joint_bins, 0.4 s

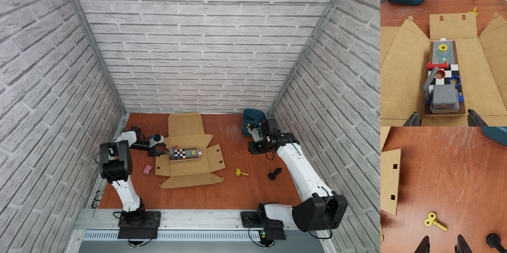R joints 5 74 71 -62 -3 -5, 297 -269 202, 39 9 -92, 19 -98 -1, 29. L joints 10 109 70 -55 63 97, 342 208 118, 11 -88 -45, -99 -11 -3, 46. Camera -124 64 901, 63 -1 -78, 0 -100 1

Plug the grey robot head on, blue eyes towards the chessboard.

128 128 128 128 128 128 79 128 128 127 128 130 130 122
